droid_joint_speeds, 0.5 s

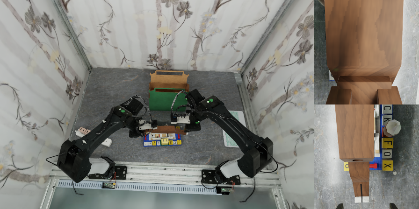R joints 34 87 79 -73 -16 -58, 217 -102 169, -5 31 -95, 100 6 -3, 46. L joints -32 76 59 -60 21 51, 190 122 125, -3 -39 -92, -100 -6 6, 23. Camera -122 33 974, 50 2 -86, 4 -100 0

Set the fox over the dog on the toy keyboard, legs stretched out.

[0.00, 0.01, 0.01, -0.01, 0.00, 0.00, 0.52, 0.00, 0.00, 0.00, 0.00, 0.00, 0.01, 1.00]
